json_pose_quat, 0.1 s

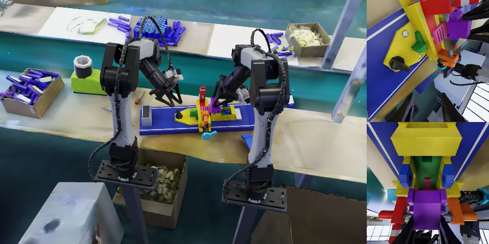R 311 -44 107, -12 52 -85, -97 -24 -1, 34. L 260 99 122, -24 -66 -72, -17 -70 70, 41. Camera -579 -89 970, 66 12 -74, 19 -98 0
{"right": {"position": [0.311, -0.044, 0.107], "rotation": [0.174, -0.759, 0.590, 0.212], "gripper": 0.034}, "left": {"position": [0.260, 0.099, 0.122], "rotation": [0.368, 0.918, -0.125, -0.080], "gripper": 0.041}}

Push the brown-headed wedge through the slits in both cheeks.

{"right": {"gripper": 0.047}}
